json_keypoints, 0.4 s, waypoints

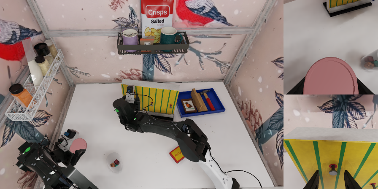R 461 108 201, 97 -15 -18, -15 -99 1, 43. L 194 363 150, 62 -42 -66, -56 -83 0, 74. Camera -121 64 888, 65 0 -76, -2 -100 -1
{"right": {"points": [344.4, 125.9, 222.7, 465.8, 138.8, 200.9, 456.4, 76.9, 201.7]}, "left": {"points": [119.5, 413.9, 228.5, 168.1, 324.1, 149.8, 220.9, 401.8, 149.8]}}

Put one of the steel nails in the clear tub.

{"right": {"points": [344.5, 124.8, 222.0, 463.5, 121.0, 200.5, 458.8, 91.3, 200.9]}, "left": {"points": [119.5, 413.9, 228.5, 172.1, 330.1, 149.8, 216.8, 396.0, 149.7]}}
